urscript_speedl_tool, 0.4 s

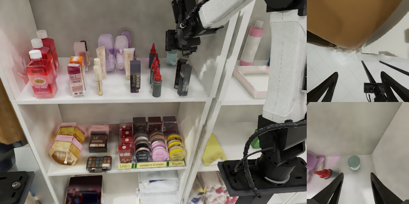R 110 316 771, -2 56 83, 100 -1 3, 61. L -530 114 475, -4 89 45, 99 -3 14, 94. Camera 420, 3 61 79, 100 -5 0

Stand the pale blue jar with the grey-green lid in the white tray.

speedl(in_tool([-0.014, 0.002, 0.027, -0.02, -0.04, 0.04]), a=5) # right
rq_move(90) # right
speedl(in_tool([0.000, 0.000, 0.000, 0.00, 0.00, 0.00]), a=5) # left
rq_move(0) # left
